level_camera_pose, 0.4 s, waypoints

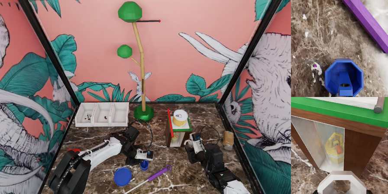R 227 740 361, -29 50 82, 94 -1 34, 45. L -36 822 311, 45 89 -8, -19 1 -98, 10. Camera 882, -1 71 70, 100 1 0
R557685340471550582594499534045 L491705328545589492481501402010

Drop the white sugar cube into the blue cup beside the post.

R557685340471550582594499534000 L491708327544589492482500402008
